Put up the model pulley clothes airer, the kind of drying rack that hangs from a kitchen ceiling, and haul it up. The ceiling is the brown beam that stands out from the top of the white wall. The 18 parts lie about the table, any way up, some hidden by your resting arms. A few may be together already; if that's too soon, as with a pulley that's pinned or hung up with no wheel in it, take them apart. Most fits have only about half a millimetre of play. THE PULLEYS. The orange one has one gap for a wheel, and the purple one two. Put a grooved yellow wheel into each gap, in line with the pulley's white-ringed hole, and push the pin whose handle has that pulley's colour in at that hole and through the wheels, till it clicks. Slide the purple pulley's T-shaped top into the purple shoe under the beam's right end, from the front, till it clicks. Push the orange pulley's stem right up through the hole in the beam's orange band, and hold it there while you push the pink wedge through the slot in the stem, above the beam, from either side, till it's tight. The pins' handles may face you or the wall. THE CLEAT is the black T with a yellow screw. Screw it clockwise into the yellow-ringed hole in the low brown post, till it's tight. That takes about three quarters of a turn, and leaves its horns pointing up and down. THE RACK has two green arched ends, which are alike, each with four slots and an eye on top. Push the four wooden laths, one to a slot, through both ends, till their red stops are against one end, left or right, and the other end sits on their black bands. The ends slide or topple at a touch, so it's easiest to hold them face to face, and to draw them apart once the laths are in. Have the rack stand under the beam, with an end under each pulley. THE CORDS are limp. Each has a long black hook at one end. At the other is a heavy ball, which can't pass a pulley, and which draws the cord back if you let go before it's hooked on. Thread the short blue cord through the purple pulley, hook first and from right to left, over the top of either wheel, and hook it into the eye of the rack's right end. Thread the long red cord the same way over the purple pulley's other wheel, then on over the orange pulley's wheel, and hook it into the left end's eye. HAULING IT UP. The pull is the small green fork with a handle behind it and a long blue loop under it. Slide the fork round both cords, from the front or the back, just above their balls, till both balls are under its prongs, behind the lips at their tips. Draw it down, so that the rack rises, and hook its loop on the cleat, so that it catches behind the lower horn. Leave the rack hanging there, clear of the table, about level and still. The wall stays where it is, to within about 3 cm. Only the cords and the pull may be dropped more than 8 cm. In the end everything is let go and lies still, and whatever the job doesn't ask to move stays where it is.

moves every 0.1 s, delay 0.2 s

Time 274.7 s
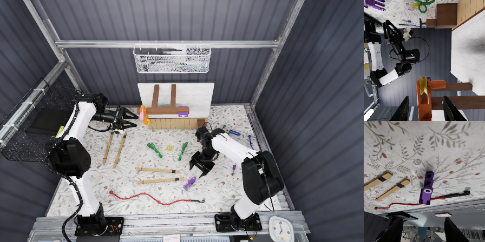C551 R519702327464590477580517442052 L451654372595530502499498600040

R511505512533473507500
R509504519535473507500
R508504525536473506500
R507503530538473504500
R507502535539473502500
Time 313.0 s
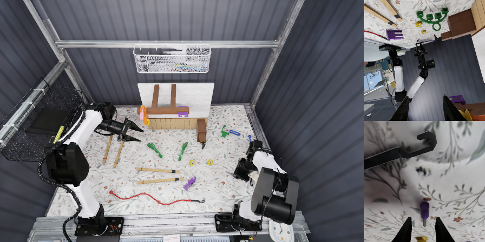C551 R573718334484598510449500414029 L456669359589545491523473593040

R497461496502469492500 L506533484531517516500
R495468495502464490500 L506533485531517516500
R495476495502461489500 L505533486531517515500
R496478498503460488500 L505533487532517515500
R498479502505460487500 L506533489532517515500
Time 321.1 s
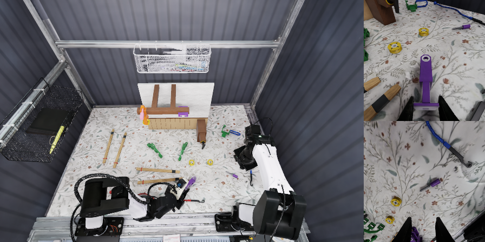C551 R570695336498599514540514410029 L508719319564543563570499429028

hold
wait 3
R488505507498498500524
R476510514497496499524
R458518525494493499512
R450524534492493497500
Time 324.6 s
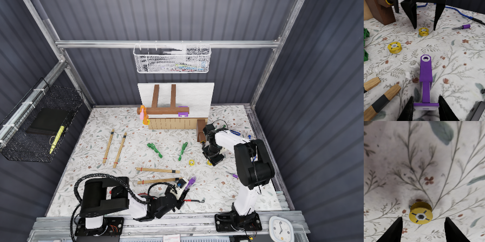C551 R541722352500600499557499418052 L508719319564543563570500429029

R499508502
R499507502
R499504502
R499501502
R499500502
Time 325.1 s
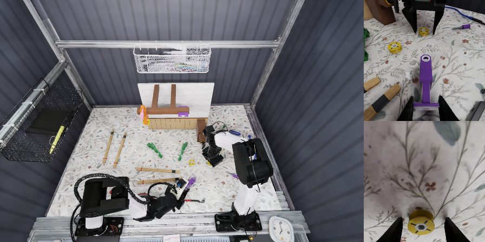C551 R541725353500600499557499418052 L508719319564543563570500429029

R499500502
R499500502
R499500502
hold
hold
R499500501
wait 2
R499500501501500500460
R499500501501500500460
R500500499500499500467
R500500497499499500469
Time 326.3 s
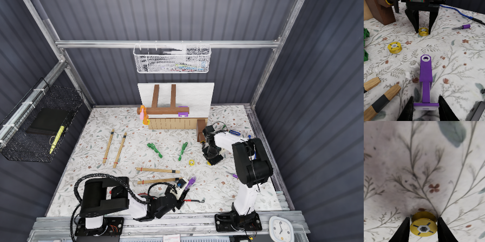C551 R541725354500600501557501418033 L508719319564543563570500429029

R501500497499500500469
R501500497499500499469
R501488497
R500476496
R489474486497496503490
R477472480497493506490
R472475479497493508490
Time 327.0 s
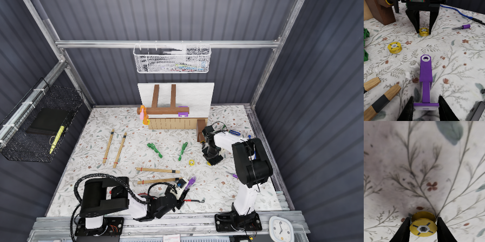C551 R541724352501600498557497418032 L508719319564543563570500429029

R469484474495492510490
R471492472494493510490
R472497471494493510490
R479496477496495508490
R482496482498497508490
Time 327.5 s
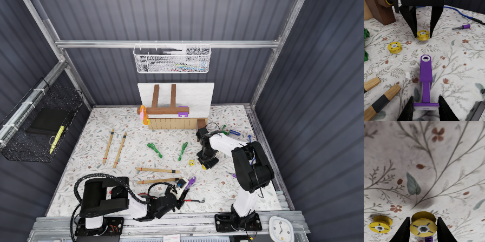C551 R532721344496600493566497425032 L508719319564543563570500429029

R483495487499499507490
R484496489500499507490
R484496492500499506490
R487495494501500506490
R487495496501501506490
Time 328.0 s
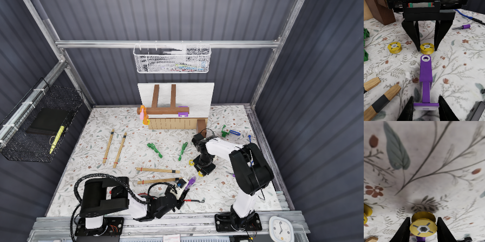C551 R527723335493599487571496429032 L508719319564543563570500429029

R488495497501501505490
R488496497502501505490
R488497497502501505490
R490497497501501505490
R491496499501501504490
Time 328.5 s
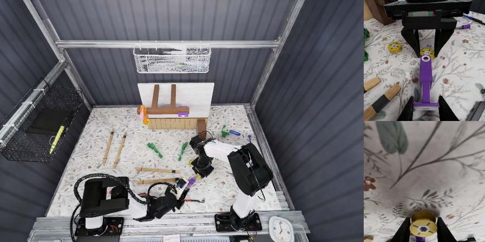C551 R524724334492599487571496430032 L508719319564543563570500429029

R492496499500501504490
R492496499500501504490
R493496499500500504490
R493496499500500504490
R494496499500500504490
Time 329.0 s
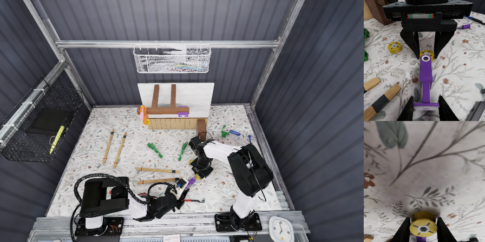C551 R524724333491599487570497429032 L508719319564543563570500429029

R496496500501500503490
R498496501
R499497502
R500498502
hold
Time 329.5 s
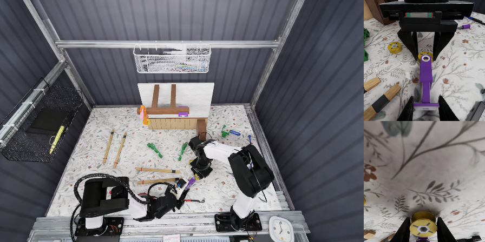C551 R522724333488598487571500429032 L508719319564543563570500429029

hold
R500500499500501499490
R500500498
R498501497
R498501496
R499501497
R500501498
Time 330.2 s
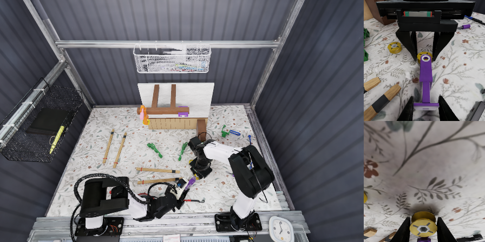C551 R521724332487598488570500429032 L508719319564543563570500429029

hold
hold
hold
hold
hold
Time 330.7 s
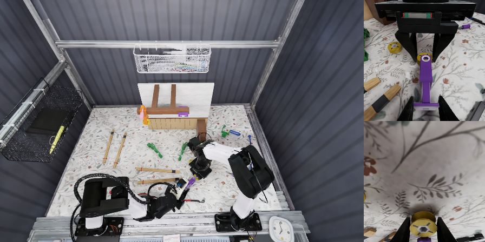C551 R521724332488598488570500428032 L508719319564543563570500429029

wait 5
R502501500500501499490
R502501499
R501501499
R500501500
hold
R500501501
hold
R500501500
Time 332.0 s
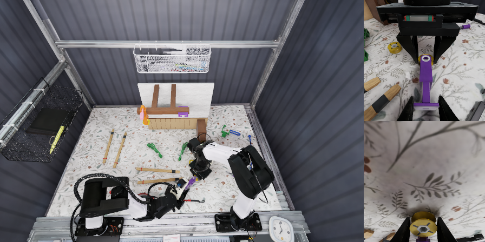C551 R521724331488599488569499428032 L508719319564543563570500429029

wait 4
R500500501502500498490
R500500502504500497490
R501499502505500496490
R501499502505500496490
R501499502505500495490
R501499502506501495490
R501499502506501494490
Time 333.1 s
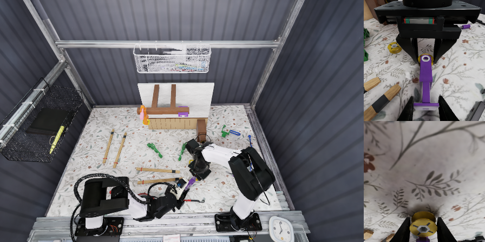C551 R521724331493599492570500428032 L508719319564543563570500429029

R502499502506501494490
R502499502506501494490
R502499502506501494490
R502499502504501496490
R502499502502501497490
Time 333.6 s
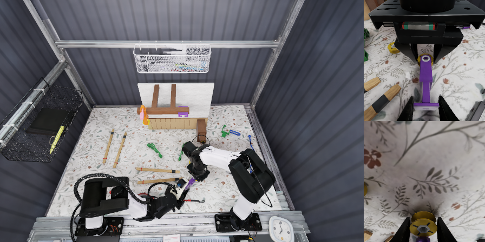C551 R520724331499600499570500429032 L508719319564543563570500429029

R501500501
R500500499500501499490
R498500498
R497500497
R497500496
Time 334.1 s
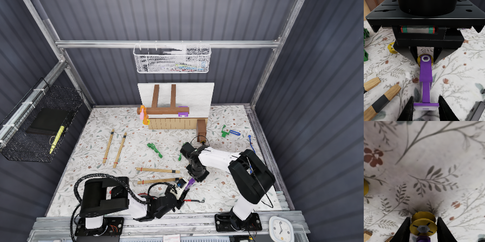C551 R520724331501600501570500428032 L508719319564543563570500429029

R496500496
R497500496
R496500495
R496500495
R496500495
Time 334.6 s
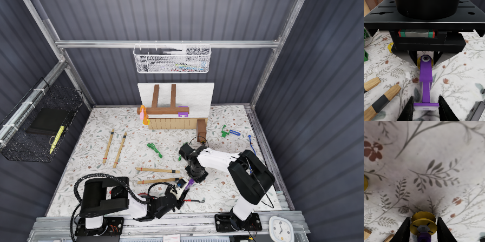C551 R519723330501600502570500428032 L508719319564543563570500429029

R496500495
R496500495
R498500496
R499500497
hold
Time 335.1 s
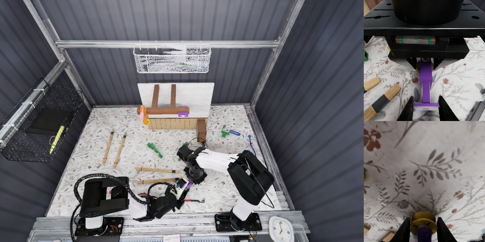C551 R517723328501600502570500428032 L508719319564543563570500429029

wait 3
R500499498
R499498498500500501490
R499498498
R500498498
R500498499
R500498500
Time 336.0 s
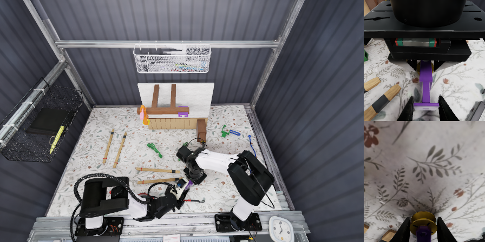C551 R517723328501600501570500428032 L508719319564543563570499429029

R500498500
hold
hold
hold
hold
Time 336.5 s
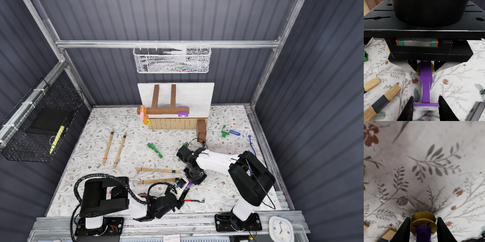C551 R517723328500600502570501428032 L508719319565543563570499429029

hold
hold
R500500500500500499517
R500500500500500499517
R500500500500500499516
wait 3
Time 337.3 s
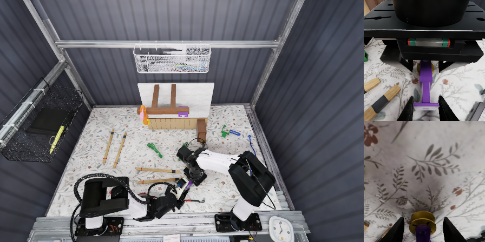C551 R517723327501600502569501428048 L508719319565543563570499429029

R500499501
R500498502
R499494502
R499490502
R498483503
R499477503
R499467504501501501500
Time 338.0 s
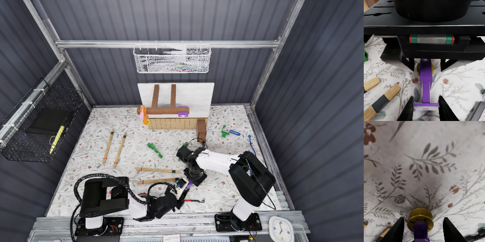C551 R517722327502600501570499428048 L508719319564543563570499429029

R500460504500503500500
R500463523499515500500
R501470541498526500500
R502487555497535500500
R502503558495539499500
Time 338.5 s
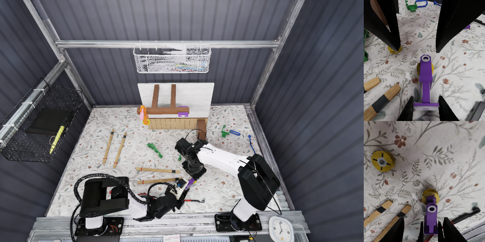C551 R514706334498600504562504422048 L508719319564543563570499429029

R502521543494532499500
R501530532495526500500
R501533516497516501500
R498531511499509502500
R496521507501505502500
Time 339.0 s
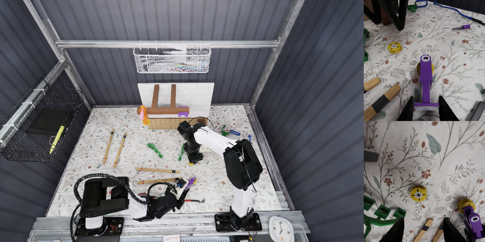C551 R516712351502600499528499404048 L508719319564543563570499429029

R498516504500503501500
R499512503
R500511502
R501511501
R501511501
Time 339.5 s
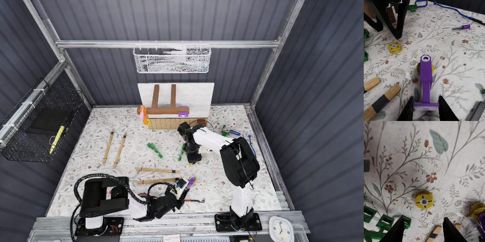C551 R515714353500600501525501403048 L508719319564543563570499429029

R502510500
R502506500
R501502500
hold
hold
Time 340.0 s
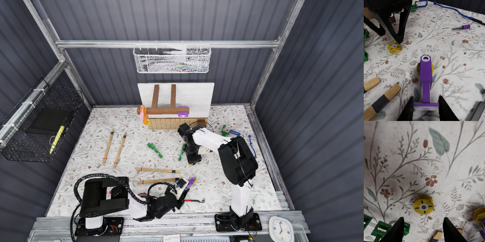C551 R515717353500600500524500403048 L508719319564543563570499429029

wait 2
R500504500
R500508500
R500512500
R500514500
R500512501
R499510501
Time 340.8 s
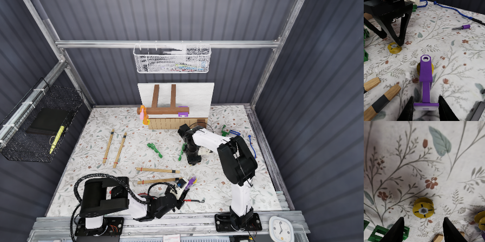C551 R515719353500600500524500403048 L508719319564543563570499429029

R499509502
R499509502
R499507502
R499506501
R500505501
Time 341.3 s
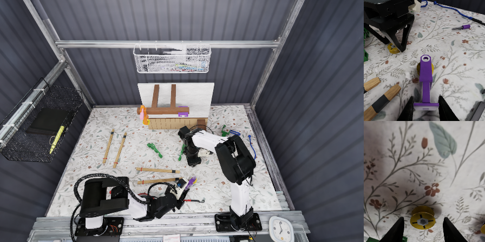C551 R515724353500600500524500403048 L508719319564543563570499429029

R500504500
R500503500
R500502500
hold
hold
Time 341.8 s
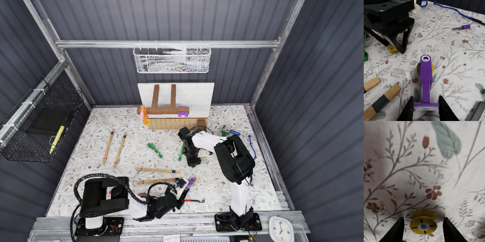C551 R515725353500600500524500403048 L508719319564543563570499429029

hold
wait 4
R500500500500499499460
R500500500500499499460
R500500500500500500469
R500500501500500500469
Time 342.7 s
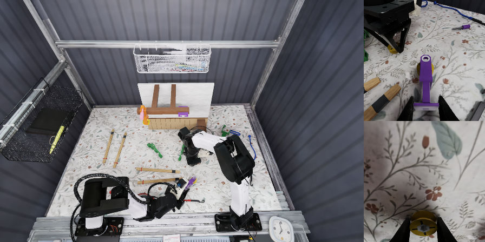C551 R515725353500600500524500403032 L508719319564543563570499429029

R500500500500500500469
R500488500
R501477500
R506464493499493501490
R511453488498486504490
R517458479498477508490
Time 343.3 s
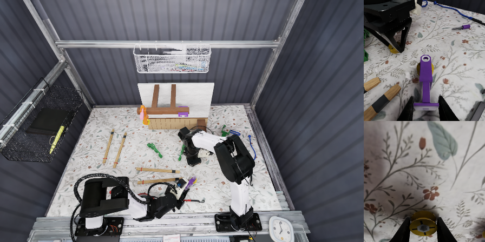C551 R516724352501600498525498403032 L508719319564543563570499429029

R521467472497470511490
R521483464496467511490
R519494460494465510490
R506501464496470510490
R496503469498475509490
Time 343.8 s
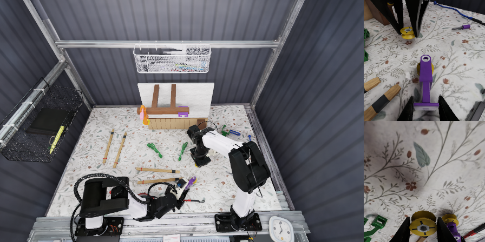C551 R523715344494600493549497413032 L508719319564543563570499429029

R488503477501483508490
R483503486503490507490
R484498495504495506490
R488494501504497506490
R492492503504499505490
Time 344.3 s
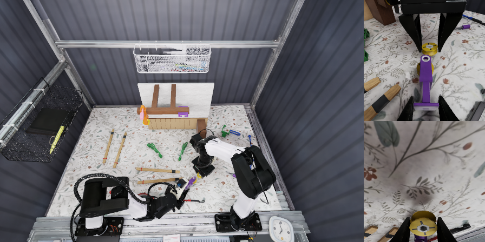C551 R524720332492598485568494427032 L508719319564543563570499429029

R494492503504499504490
R495492502503499504490
R495492501503499504490
R496493500502499503490
R497496500
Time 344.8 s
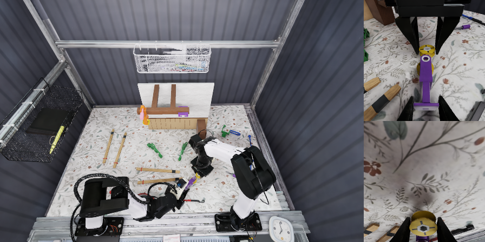C551 R523719333490599487568497427032 L508719319564543563570499429029

R498499500
hold
hold
hold
hold
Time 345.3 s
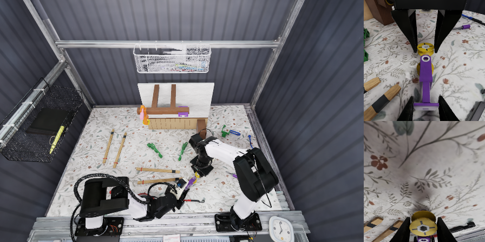C551 R522718333488599488569500428032 L508719319564543563570499429029

R501501501
R502503502500500501490
R502504502
R502505501499501502490
R501504499
R500504498
R500503498
R501503498
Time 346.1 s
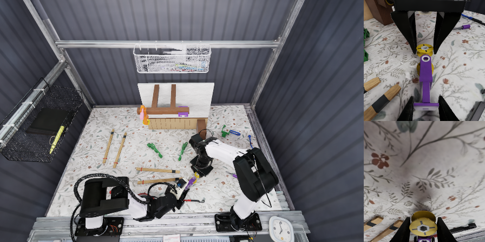C551 R521718333486598488570501428032 L508719319564543563570499429029

R502503499
R502503499
R502502500
R502502499
R502502499
R501502499
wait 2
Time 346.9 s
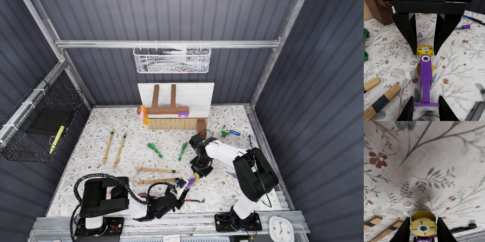C551 R521719332486598488570501428032 L508719319564543563570499429029

hold
R500501500500500499490
R500501500502500498490
R499502498
R498502498
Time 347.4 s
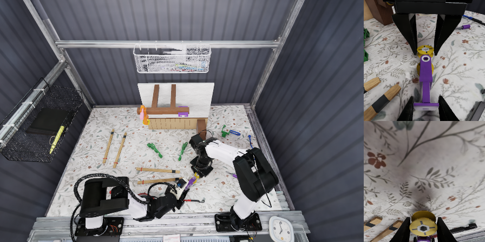C551 R521719332485598488569501428032 L508719319564543563570499429029

R498500498
hold
hold
hold
hold
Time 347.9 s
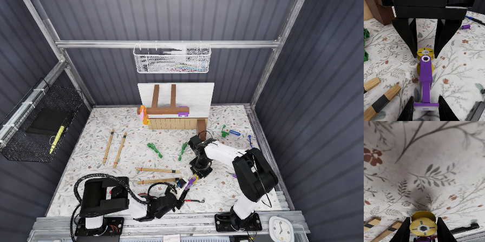C551 R521720331486598488569501427032 L508719319564543563570499429029

hold
hold
hold
hold
hold
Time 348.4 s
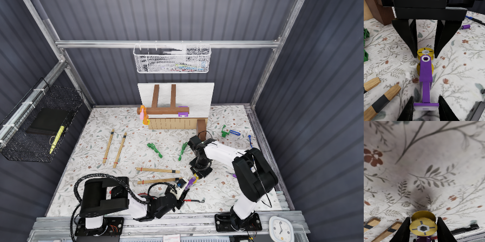C551 R521720331487598488569501428032 L508719319564543563570499429029

hold
hold
hold
hold
hold
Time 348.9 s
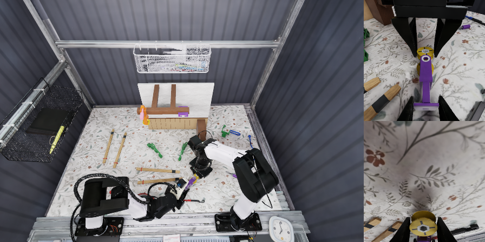C551 R521719332487599489569501428032 L508719319564543563570499429029

R500501499
R499502499
R499502499
R499502500
R499501500
hold
R499501499
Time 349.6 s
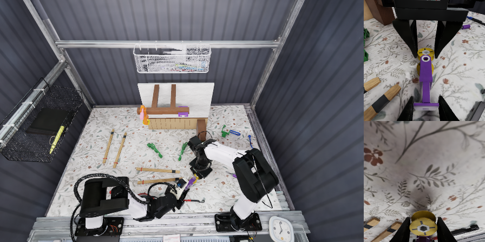C551 R521720331487599489569501428032 L508719319564543563570499429029

R499501499
R499501499
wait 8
R500500501502500499490
R501499502504500497490
R501499502505500496490
R501498502505501495490
R501498502505501495490
R502498502505501495490
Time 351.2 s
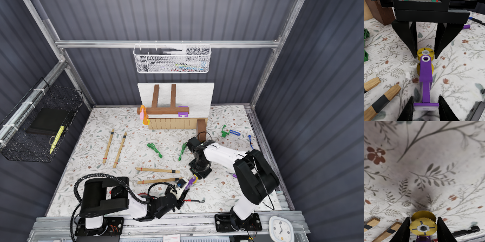C551 R520719331490599493570502428032 L508719319564543563570499429029

R502498503506501495490
R503498503506502494490
R503498502506502494490
R503498502506502494490
R503498503505502495490
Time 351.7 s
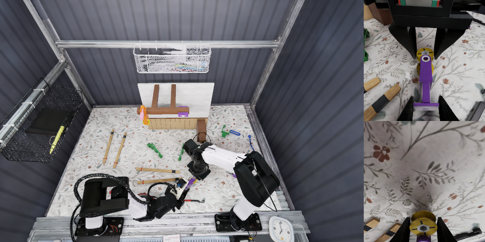C551 R520719331496600499570502429032 L508719319564543563570499429029

R503499503503502497490
R502499502
R501499500500501499490
R500499499
R499499498
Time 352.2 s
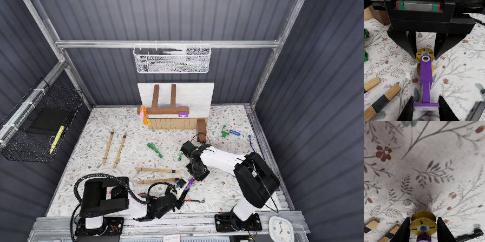C551 R520719331499600502570502428032 L508719319564543563570499429029

R498499497
R498499497
R498499497
R498499497
R498499496
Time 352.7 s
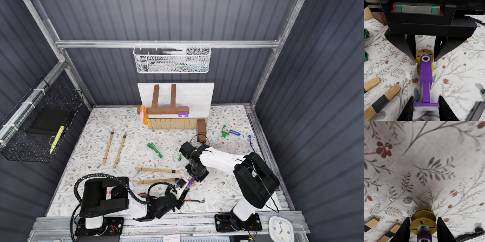C551 R519719330499600503570503428032 L508719319564543563570499429029

R499499496
R499499496
R499499496
R499499496
R499499496
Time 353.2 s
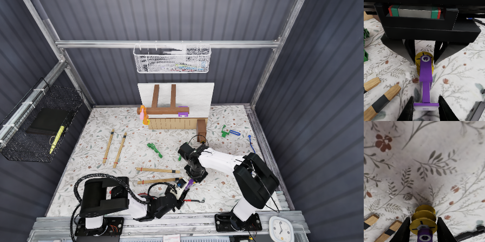C551 R517719329499600503570503428032 L508719319564543563570499429029

R500499497
R501499498
R502499499
R502499499
R502499499
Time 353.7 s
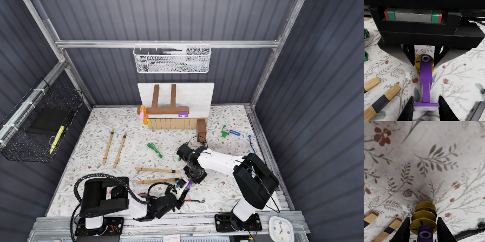C551 R516719328499600503570503428032 L508719319564543563570499429029

R502499499
R502499499
R502499499
R502499499
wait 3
R498499502
R498499503
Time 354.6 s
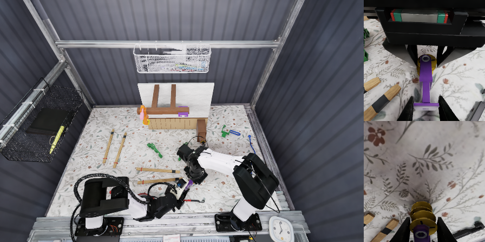C551 R517719327500600501569501428032 L508719319564543563570499429029

R498499503
R498499502
R498499502
R498499502
R498499502
R498499502
R499499502
R499499502
R499500502
R498499501
R498499501
R499500502
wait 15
R500500499500500500517
R500500499500500500517
R500500499500500500516
